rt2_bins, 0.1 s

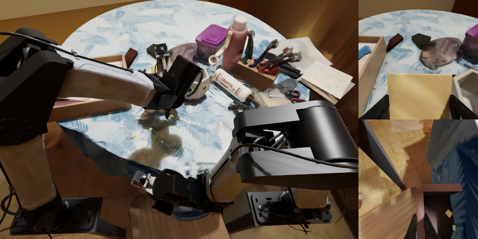R 67 78 -48, 24 67 -71, 94 -33 0, 10. L 400 32 129, 90 15 -40, 19 -98 5, 80. Camera -84 8 558, 57 -4 -82, -4 -100 2

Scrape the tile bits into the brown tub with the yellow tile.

0 128 128 128 128 128 128 255 128 128 128 128 128 128 150
